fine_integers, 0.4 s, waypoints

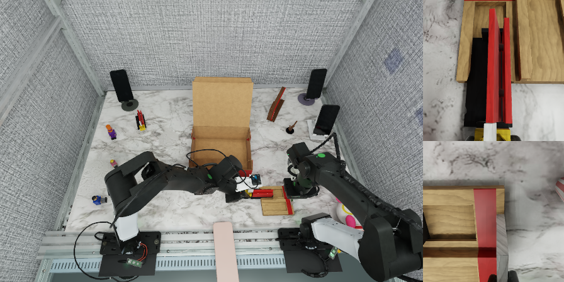R 138 -272 51, -2 0 -100, 0 -100 0, 6. L 161 -108 29, -1 -70 -71, -100 0 1, 23. Camera -144 30 856, 55 -1 -84, -2 -100 0
13761,-27156,5063,31402,-38,-247,589,16109,-10823,2871,17594,-17633,7171,2280

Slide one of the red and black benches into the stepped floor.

14064,-27168,5084,31388,-72,-39,0,16232,-12209,3369,17809,-17554,7259,0
